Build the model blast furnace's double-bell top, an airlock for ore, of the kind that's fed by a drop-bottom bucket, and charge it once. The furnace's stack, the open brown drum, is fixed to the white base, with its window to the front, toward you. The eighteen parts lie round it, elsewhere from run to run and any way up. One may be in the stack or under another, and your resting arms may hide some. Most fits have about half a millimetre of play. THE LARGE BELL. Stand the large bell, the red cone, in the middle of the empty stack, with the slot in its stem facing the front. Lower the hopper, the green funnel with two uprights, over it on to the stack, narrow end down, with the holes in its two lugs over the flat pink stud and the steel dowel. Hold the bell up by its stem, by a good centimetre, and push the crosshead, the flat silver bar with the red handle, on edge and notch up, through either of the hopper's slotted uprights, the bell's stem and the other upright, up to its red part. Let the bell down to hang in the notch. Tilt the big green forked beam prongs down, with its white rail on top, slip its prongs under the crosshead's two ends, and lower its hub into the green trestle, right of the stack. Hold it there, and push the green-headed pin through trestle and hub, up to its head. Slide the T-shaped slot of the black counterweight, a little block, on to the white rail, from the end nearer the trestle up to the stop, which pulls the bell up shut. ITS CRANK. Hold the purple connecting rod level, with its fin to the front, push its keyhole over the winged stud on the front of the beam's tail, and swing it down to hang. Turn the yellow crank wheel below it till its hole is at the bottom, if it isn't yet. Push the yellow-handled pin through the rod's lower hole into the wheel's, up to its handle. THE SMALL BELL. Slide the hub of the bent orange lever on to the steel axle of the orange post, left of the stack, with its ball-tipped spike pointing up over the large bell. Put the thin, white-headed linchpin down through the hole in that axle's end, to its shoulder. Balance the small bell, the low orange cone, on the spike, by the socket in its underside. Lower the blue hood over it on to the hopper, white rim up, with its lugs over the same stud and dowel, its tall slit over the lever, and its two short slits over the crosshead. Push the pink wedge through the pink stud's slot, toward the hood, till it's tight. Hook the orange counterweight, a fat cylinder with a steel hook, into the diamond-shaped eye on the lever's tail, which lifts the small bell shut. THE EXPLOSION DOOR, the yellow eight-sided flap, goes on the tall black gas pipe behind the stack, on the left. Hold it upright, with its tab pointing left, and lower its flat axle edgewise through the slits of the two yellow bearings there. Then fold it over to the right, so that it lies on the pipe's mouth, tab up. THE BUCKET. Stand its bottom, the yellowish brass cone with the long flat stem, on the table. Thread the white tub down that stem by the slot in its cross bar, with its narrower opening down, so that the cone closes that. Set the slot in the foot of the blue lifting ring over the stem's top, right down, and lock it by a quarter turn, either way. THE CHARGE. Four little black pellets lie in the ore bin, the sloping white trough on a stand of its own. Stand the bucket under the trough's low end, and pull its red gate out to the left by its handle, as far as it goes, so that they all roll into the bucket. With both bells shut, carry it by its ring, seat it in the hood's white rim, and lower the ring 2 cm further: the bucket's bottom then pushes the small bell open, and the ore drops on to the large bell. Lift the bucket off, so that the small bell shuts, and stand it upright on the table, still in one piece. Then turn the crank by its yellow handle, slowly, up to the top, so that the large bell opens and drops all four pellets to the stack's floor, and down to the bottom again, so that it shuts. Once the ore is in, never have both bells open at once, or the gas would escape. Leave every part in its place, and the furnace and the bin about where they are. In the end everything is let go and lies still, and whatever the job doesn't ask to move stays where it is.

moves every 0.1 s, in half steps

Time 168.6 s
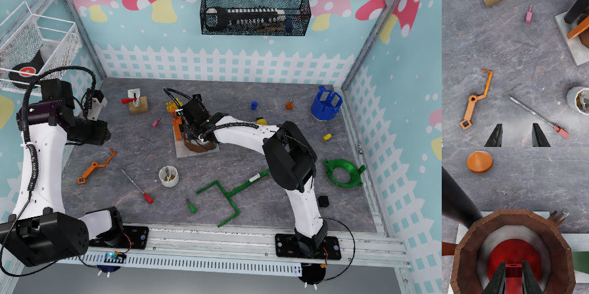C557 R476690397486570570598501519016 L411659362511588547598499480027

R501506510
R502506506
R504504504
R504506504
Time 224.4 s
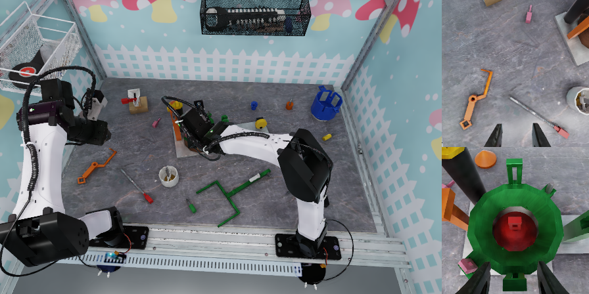C557 R478684385486568572598502518044 L411659362511588547598499480028

R504508492496498496500
R507512488494498494500
R507514488494498492500
R509514485494498492500
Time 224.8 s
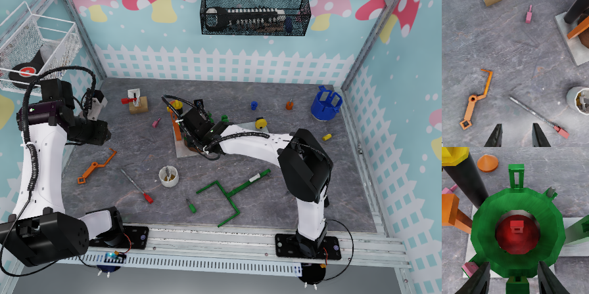C557 R478683386485567573598503518044 L411659362511588547598499480028

R509514485494498492500
R511516485494500492500
R511514485494498492500
R509514485494498492500
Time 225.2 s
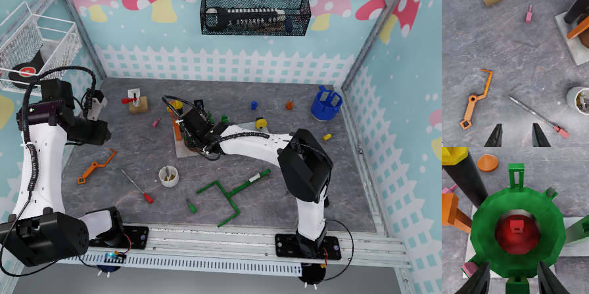C557 R478683386485567573598503518044 L411659362511588547598499480028

R509512485493498490500
R509512487494500492500
R509512487494500492500
R509510487494498492500
R509512487493498490500
R509512487493498490500
R509512487494498492500
R509512487494498492500
R509512487494498492500
R514490469494500492500 L507516488494486498500
R517468451491498490500 L517532477486474497500
R526446434494500492500 L522544469480464495500
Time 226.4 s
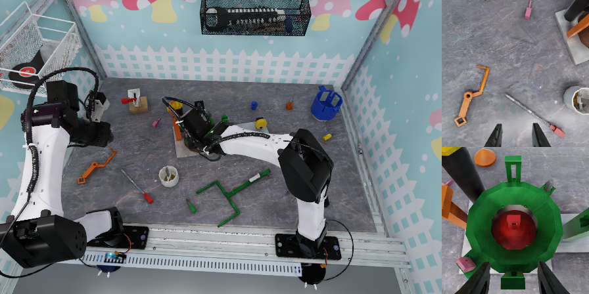C557 R479684384486569571598501518044 L414662361510589544599497484028

R532422424496500496500 L518546465478456495500
R528424434 L506536470482460497500
R557448449496504494500 L502534470482460497500
R582476461491506490500 L500532472484462499500
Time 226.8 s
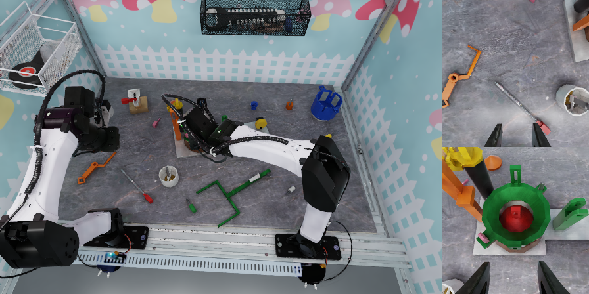C557 R482673376483568571598503520044 L418667357506592538600493500028

R602490464489506489500 L504536470482464499500
R586490471489506491500 L503530474486470499500
R582484471490504495500 L501528474486470499500
R582486467490500495500 L502530472484470499500
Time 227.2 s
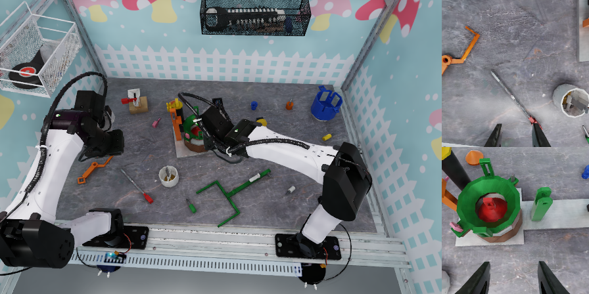C557 R494671374487570570599503516044 L420671354504595532599491514028

R596490462488500493500 L508534467482468499500
R578490467490500493500 L504530472484474501500
R574488468490498493500 L502530472482472501500
R578496463485496491500 L500532472482470501500
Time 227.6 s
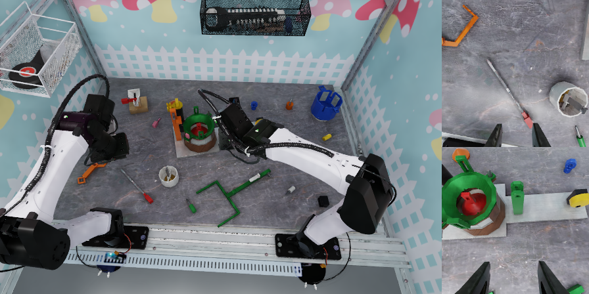C557 R506668371489572569599503514044 L422674351503596527596490525028

R594498461483498491500 L504538468480468501500
R576494466488498493500 L502534470482474503500
R574494462488496493500 L502532470482472503500
R578498459485494491500 L502534472480470503500
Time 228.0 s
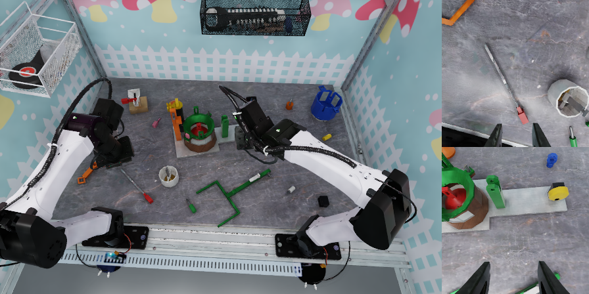C557 R518666369490574567599503512044 L425678348502598521593490536028

R592500459483496491500 L504538468478468501500
R574500462486496493500 L500532470482474503500
R570500460486494493500 L500530468482474503500
R572504458484492493500 L504532468482472501500
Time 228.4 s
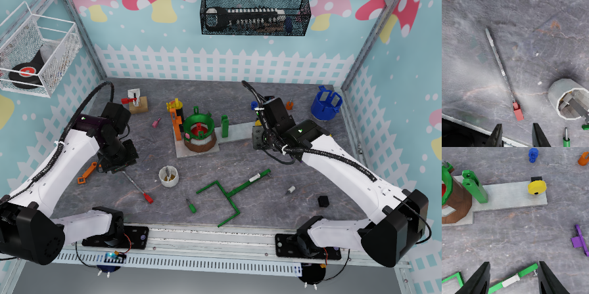C557 R531664367492576565600503510044 L427682345502599515588492547028

R586502455481494491500 L506536466478470501500
R566502456484494493500 L504532470480474501500
R561502454484492493500 L506534470482474501500
R565504454482492495500 L508538467482472499500
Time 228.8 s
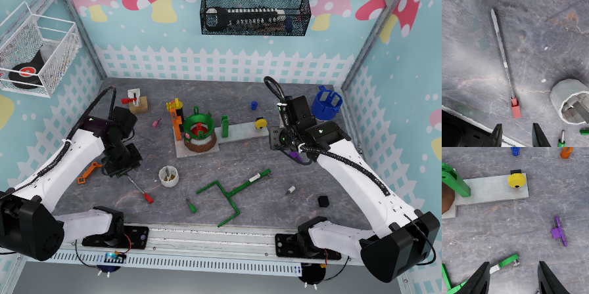C557 R543663365494578562600501507044 L429686342501600508581494558028

R580500455482494495500 L512544465480470499500
R581496451482492497500 L510550469480472499500
R575494452484488497500 L509552473484476499500
R554490457486486499500 L505546478488482501500
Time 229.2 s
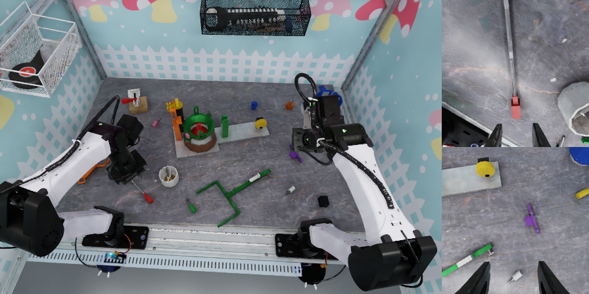C557 R560663362500582558600499502044 L431693339502600501574498567028

R544484459488484499500 L503540482492488500500
R538482462490484501500 L501536488494492502500
R532484466490486503500 L497530488494494502500
R524486467490488503500 L497524488494496502500
